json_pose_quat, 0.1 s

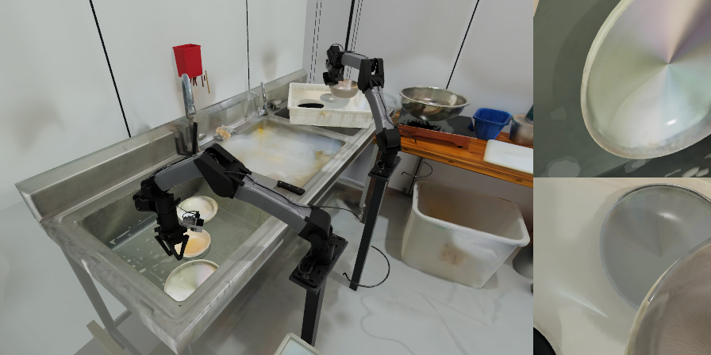R 465 -711 253, 37 -58 -73, -74 -66 14, 3. L 414 498 -3, -31 24 -92, -93 11 34, 55. Camera -193 848 707, 48 -68 -55, -82 -58 0
{"right": {"position": [0.465, -0.711, 0.253], "rotation": [0.210, 0.858, -0.357, 0.304], "gripper": 0.003}, "left": {"position": [0.414, 0.498, -0.003], "rotation": [0.040, 0.639, -0.743, -0.194], "gripper": 0.055}}

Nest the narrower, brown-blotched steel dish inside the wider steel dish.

{"right": {"position": [0.487, -0.733, 0.268], "rotation": [0.216, 0.873, -0.269, 0.345], "gripper": 0.000}, "left": {"position": [0.414, 0.498, -0.004], "gripper": 0.056}}
